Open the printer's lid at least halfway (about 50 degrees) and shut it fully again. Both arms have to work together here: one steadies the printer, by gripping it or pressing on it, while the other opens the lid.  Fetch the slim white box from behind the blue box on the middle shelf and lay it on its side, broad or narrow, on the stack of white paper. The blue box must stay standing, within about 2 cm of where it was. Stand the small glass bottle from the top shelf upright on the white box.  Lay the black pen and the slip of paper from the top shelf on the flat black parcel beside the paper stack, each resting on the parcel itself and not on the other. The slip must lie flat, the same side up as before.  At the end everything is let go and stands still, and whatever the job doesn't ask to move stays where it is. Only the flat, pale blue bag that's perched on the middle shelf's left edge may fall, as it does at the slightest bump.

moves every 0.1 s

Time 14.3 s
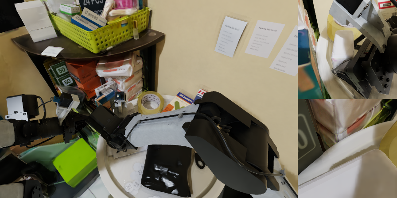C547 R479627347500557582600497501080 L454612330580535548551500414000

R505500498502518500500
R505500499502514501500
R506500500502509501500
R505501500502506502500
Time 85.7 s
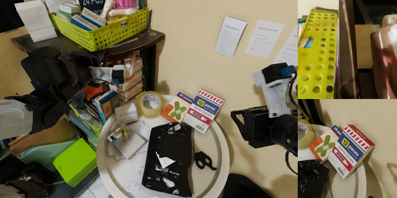C547 R557575312485557580598500519044 L465567363534504594498600497028

L497490503
L499493502
L500497501
hold
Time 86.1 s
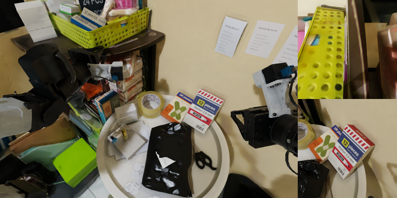C547 R557575312485557580598500519044 L465565363534502594499600499028

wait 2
L501500500
L502500501
L503500502
L504500502
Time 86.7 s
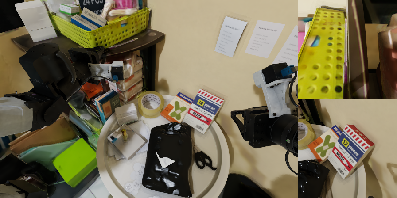C547 R557575312485557580598500519044 L465565364535502594499600499028

L504500501
L500500500
L500500500500500500500
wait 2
L501500500500500500494
L501500500500500500494
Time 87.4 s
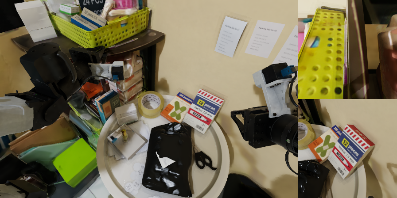C547 R557575312485557580598500519044 L465565364535502594499600499024

L501500500500500500488
L501500499500500500488
L500499500500500500490
L500499500500500500493
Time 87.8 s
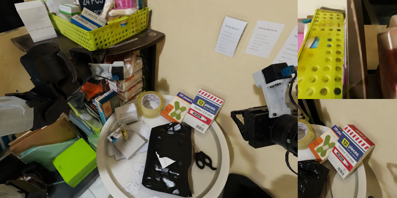C547 R557575312485557580598500519044 L466565364535502594499600499009

L499499500500500500494
L500500500500500500495
L500500500500500500495
L500500500500500500495
L499500500500500500504
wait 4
L502496497
L503491495
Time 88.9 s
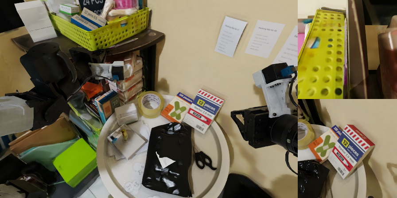C547 R557575312485557580598500519044 L466564364535502594499600499007

L505484490
L507478486
L506484488
L502495493
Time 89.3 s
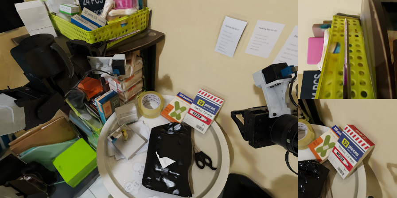C547 R557575312485557580598500519044 L468557361536498593500600502007

L499507498496498502500
L499510499496499502500
L500507498497499501500
L501505498
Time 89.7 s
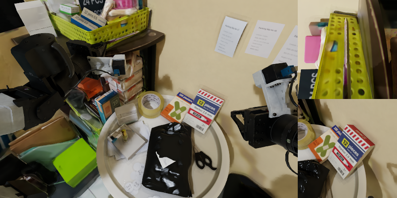C547 R557575312485557580598500519044 L468558361535500594499600500007

L501504498
L500502498
L499501499
hold
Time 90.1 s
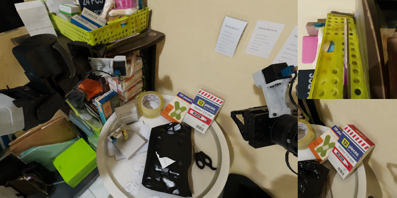C547 R557575312485557580598500519044 L468559361534502594498600499007

hold
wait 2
L509501489493501496500
L519502479486502491500
L526502471481502488500
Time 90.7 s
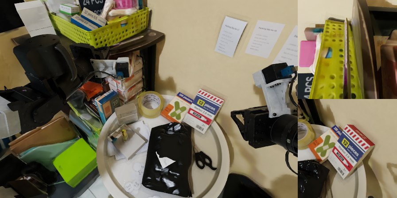C547 R557575312485557580598500519044 L472559356537506593503600492007

L526501471478500486500
L521509474476498486500
L519516475474498487500
L515522476473497487500
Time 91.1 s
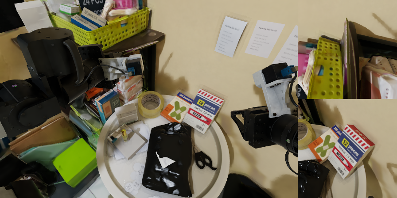C547 R557575312485557580598500519044 L482559347543519589517594472007

L514522476473497487500
L513523476474498486500
L512523476474498485500
L512524476474498485500
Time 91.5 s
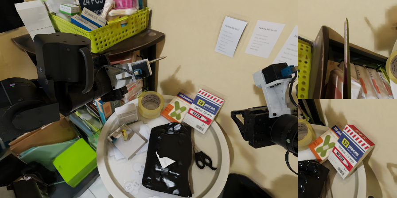C547 R557575312485557580598500519044 L488566339546534582529581450007

L513523475475499485500
L515522475475500484500
L516522475475500484500
L517523474475501484500
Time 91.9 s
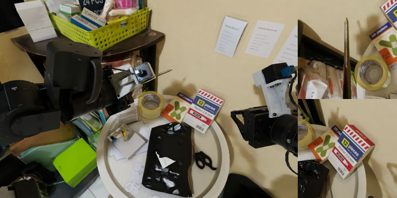C547 R557575312485557580598500519044 L492572331552544574541563434007

L518525472475501484500
L518528472474502485500
L518532471474502486500
L512525479480502490500
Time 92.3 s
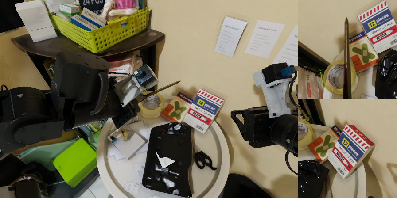C547 R557575312485557580598500519044 L498578323560549563549540422007

L512523480481502490500
L512520482483502490500
L513520481484502490500
L512514486488502493500
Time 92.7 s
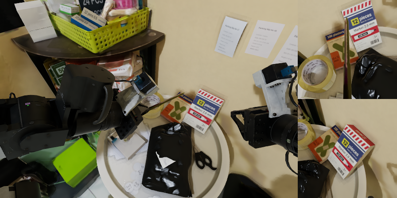C547 R557575312485557580598500519044 L500584318565553555551522417007

L511510489490502493500
L510508491492502494500
L510511491492502495500
L509512491493502496500
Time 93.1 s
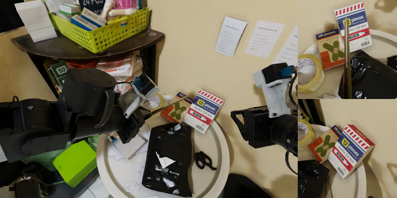C547 R557575312485557580598500519044 L502585315568553551553513416007

L509512492493502496500
L508512492493502496500
L508512492493502496500
L507510493495502497500
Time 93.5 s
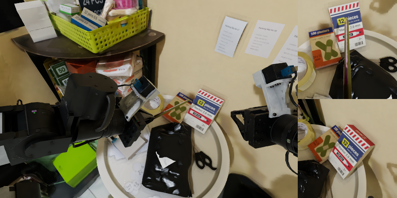C547 R557575312485557580598500519044 L504587314570553547553506415007

L506508495497502498500
L505507498
L504507499
L504507499
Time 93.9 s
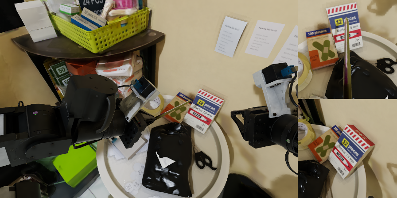C547 R557575312485557580598500519044 L504587313571552547553504415007

L504508499
L503507499
L502503499
hold
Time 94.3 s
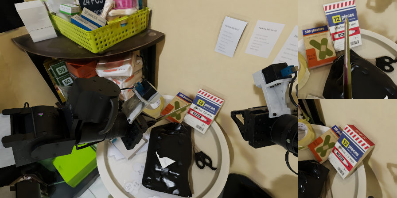C547 R557575312485557580598500519044 L505589313572553545552503415007

hold
hold
hold
hold
L502515500501502499500
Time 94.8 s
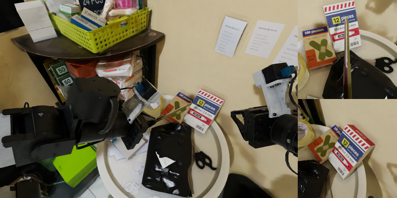C547 R557575312485557580598500519044 L505589313572552545552503414007

L504530501502503497500
L503528501502503497500
L505526504504503495500
L510518507507503491500
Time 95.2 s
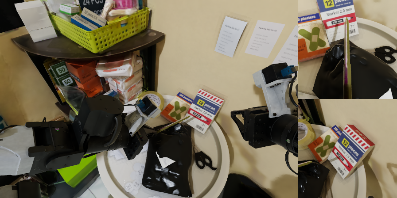C547 R557575312485557580598500519044 L506602311573553542549502413007

L508512508507502492500
L504517507505501495500
L503515508504500495500
L502513507503499496500
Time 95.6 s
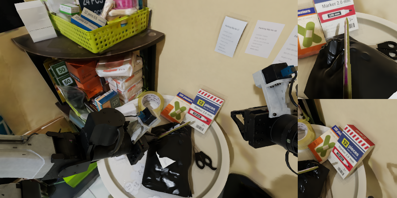C547 R557575312485557580598500519044 L506612311575552541547502412007

L499517505501499500500
L498515504501499500500
L498514503
L496516502500499502500
